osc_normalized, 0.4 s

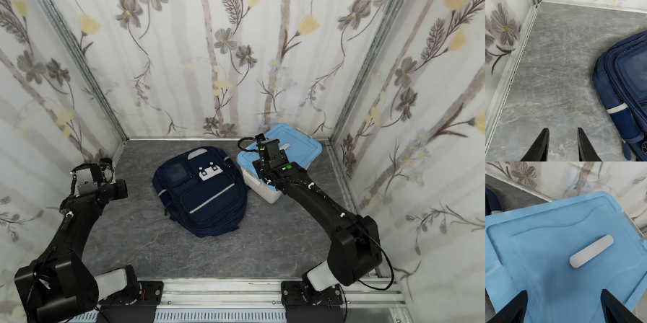R 404 -174 230, 78 -6 -62, 21 -91 35, 74. L 327 401 162, 68 13 -72, 19 -98 1, 30. Camera -134 -64 880, 63 -1 -77, 0 -100 1

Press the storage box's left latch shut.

[-0.113, 0.094, -0.014, -0.101, 0.069, 0.361, -0.74, 0.000, 0.000, 0.000, 0.000, 0.000, 0.000, 0.37]
